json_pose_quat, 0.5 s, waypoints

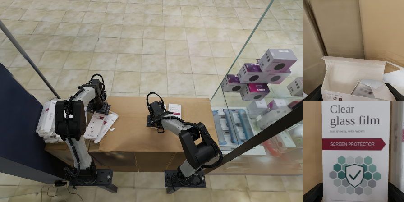R 304 -105 29, 39 0 -92, -9 -99 -4, 89. L 362 251 26, 1 4 -100, -14 -99 -4, 81. Camera -129 -47 943, 54 -1 -84, 1 -100 2
{"right": {"position": [0.304, -0.105, 0.029], "rotation": [0.012, -0.978, 0.049, -0.201], "gripper": 0.089}, "left": {"position": [0.362, 0.251, 0.026], "rotation": [0.018, -0.997, 0.069, -0.005], "gripper": 0.081}}

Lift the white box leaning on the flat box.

{"right": {"position": [0.286, -0.105, 0.087], "rotation": [0.001, -0.982, 0.048, -0.181], "gripper": 0.090}, "left": {"position": [0.360, 0.246, 0.041], "rotation": [0.018, -0.997, 0.073, 0.004], "gripper": 0.079}}
